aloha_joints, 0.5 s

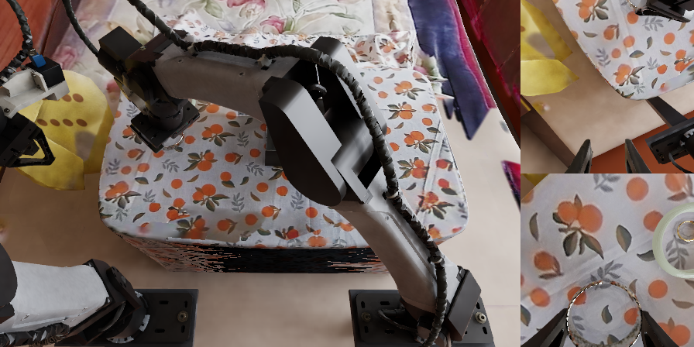R joints 54 140 119 -51 2 4, 330 208 39, 21 23 -95, 76 -66 1, 65. L joints 36 80 70 -76 9 66, 210 351 163, 13 -9 -99, -50 -86 1, 32. Camera -34 23 565, 47 0 -88, 0 -100 0
[0.630, 1.398, 1.215, -1.329, 0.151, 1.152, 0.34, 0.936, 2.439, 2.083, -0.895, 0.030, 0.071, 0.69]

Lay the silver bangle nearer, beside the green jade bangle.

[0.630, 1.398, 1.215, -1.329, 0.151, 1.152, 0.33, 0.937, 2.497, 2.101, -0.891, 0.034, 0.080, 0.61]
